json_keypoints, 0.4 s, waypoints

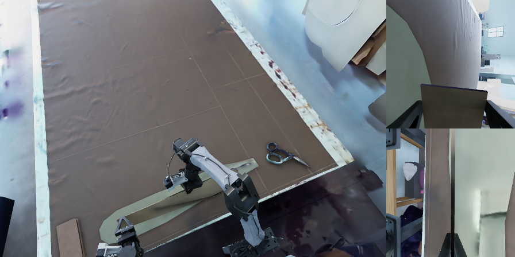R 295 -44 123, -39 30 -87, 92 8 -38, 3. L 260 239 126, 92 10 -38, 39 -10 92, 78. Camera 68 22 1063, 47 -18 -86, -36 -93 0
{"right": {"points": [341.9, -79.9, 227.3, 284.6, -44.5, 127.3, 305.9, -42.7, 118.5]}, "left": {"points": [149.3, 226.5, 171.4, 278.6, 233.6, 170.5, 240.6, 243.6, 81.1]}}

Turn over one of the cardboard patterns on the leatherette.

{"right": {"points": [341.9, -79.9, 227.3, 286.2, -44.4, 126.6, 304.6, -42.8, 119.0]}, "left": {"points": [149.3, 226.4, 171.9, 281.5, 232.4, 177.5, 237.9, 242.8, 74.9]}}
